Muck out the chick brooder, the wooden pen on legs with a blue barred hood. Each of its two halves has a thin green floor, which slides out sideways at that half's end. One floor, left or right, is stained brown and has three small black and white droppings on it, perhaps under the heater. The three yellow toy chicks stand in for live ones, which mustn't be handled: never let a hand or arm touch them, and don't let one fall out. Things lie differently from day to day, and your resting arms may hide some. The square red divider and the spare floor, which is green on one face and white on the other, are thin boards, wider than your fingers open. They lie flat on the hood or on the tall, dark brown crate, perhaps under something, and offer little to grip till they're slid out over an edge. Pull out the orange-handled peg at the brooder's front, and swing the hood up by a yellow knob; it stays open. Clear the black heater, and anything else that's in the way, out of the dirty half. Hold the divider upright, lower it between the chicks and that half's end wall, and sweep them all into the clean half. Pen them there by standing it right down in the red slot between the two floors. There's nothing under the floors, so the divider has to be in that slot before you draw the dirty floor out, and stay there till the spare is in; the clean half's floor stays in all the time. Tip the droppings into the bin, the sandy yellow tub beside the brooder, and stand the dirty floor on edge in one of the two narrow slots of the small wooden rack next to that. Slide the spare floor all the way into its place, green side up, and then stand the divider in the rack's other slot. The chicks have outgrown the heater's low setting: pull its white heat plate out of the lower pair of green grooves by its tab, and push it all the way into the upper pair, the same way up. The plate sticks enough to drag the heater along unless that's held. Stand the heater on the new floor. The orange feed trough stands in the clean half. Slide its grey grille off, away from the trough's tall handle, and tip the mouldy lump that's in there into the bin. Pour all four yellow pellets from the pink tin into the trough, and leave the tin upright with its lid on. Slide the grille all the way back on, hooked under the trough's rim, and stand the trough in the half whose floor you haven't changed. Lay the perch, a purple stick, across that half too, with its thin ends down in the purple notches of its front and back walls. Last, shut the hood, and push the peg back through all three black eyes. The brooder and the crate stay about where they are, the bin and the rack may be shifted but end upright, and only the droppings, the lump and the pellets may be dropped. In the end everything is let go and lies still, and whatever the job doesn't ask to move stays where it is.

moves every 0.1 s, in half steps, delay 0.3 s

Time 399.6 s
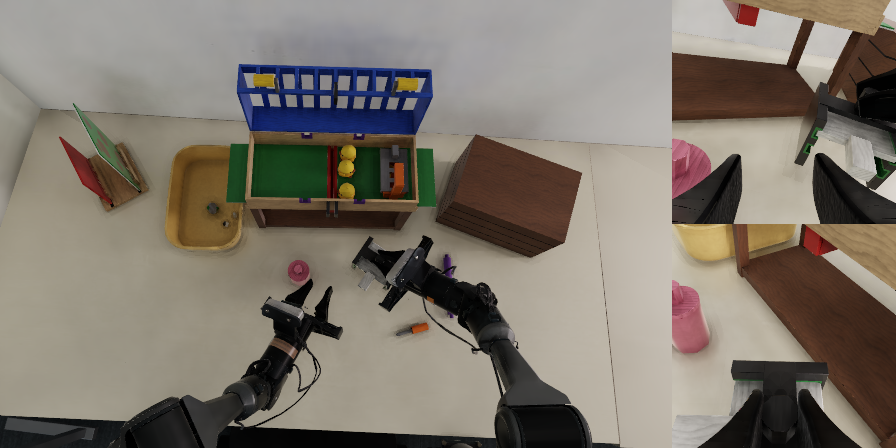C574 R530723297432554549556496583018 L501725283546530584588468464037

R467400488539516478490 L421432526497482454500
R463394486531514482490 L431438524498486460500
R461394484523512487490 L439446521498488464500
R459394482520510493490 L447454517496490468500
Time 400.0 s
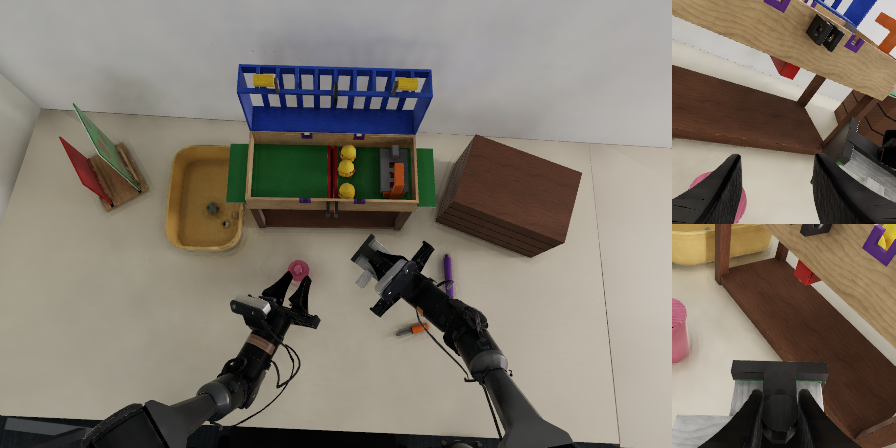C574 R529715295444553563562477575018 L490716286543522588582449473037

R451390487516506499490 L449458515496490472500
R443386489514502505490 L449462515496490472500
R439384491513500509490 L447464515494490472500
R434386494513500511490 L447464517494490472500
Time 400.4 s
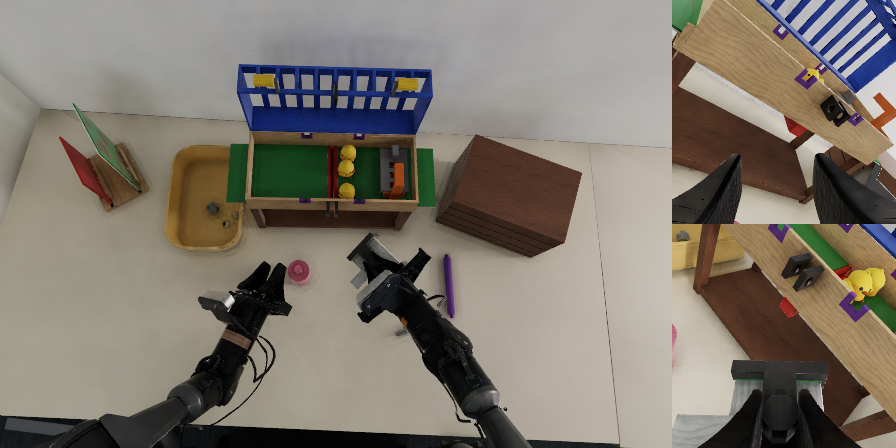C574 R525703292456553573565463566018 L479706289538514591570431481037

R430388496511500515490 L449464517494490472500
R426390496511500517490 L449464515495490474500
R422394504509500516490 L449464515495490474500
R419400512507500516490 L449464515495490474500
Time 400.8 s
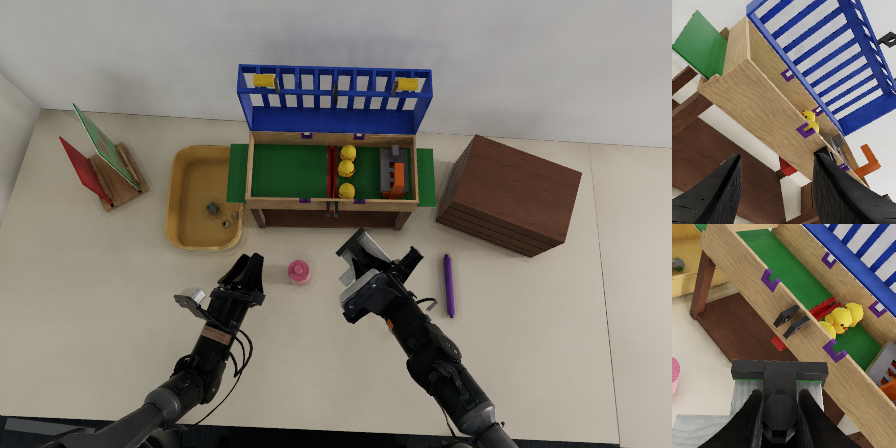C574 R519691292459552575568461563018 L470699292533510594558419488037

R417412517503500516490 L449466517494490472500
R417426527499502516490 L449462517494490472500
R418434537497504516490 L449458519494490472500
R418436545497504516490 L451454521496490472500
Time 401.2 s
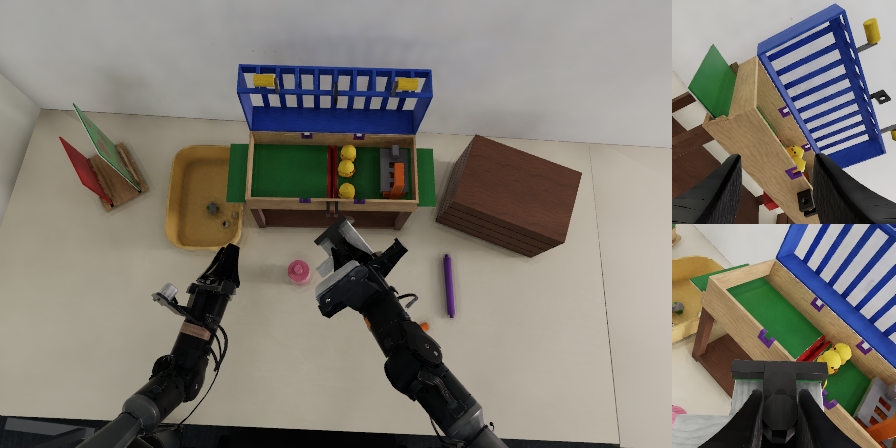C574 R509677293460548578572464559018 L461692294528507596544410494037

R425442554499506516490 L451454521496490472500
R429448562499506518490 L449454521496490472500
R435452566499506518490 L449454521497490474500
R446458571499506520490 L449454521497490474500
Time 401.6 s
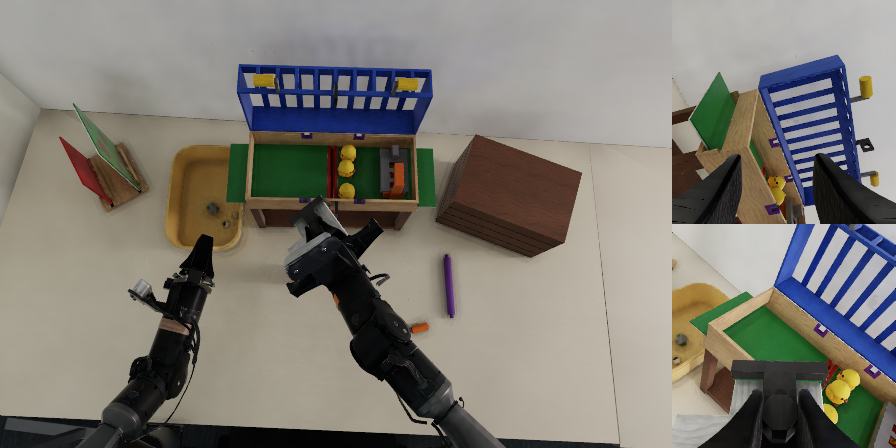C574 R497670302462550578579473556018 L451685297521506598525403501037

R460460578501508520490 L449454521497490474500
R469462584501508522490 L447452521497488474500
R477476583501506520490 L465466514499492484500
R480490579499502520490 L482480509500496494500
